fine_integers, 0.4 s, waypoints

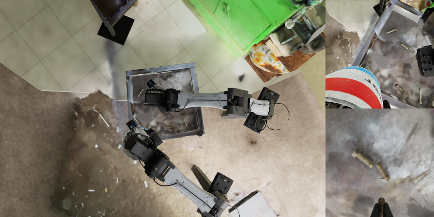R 415 -43 50, 9 -4 -100, -30 -95 1, 6. L 426 120 219, 40 -32 -86, -46 -88 11, 9. Camera 377 57 1426, 3 -5 -100, -87 -49 0
41495,-4350,4957,30766,-4789,1436,607,42596,12037,21874,27578,-6362,7020,851

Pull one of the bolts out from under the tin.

40997,-13539,7329,30856,-4712,1384,0,42598,12044,21898,27578,-6363,7020,0
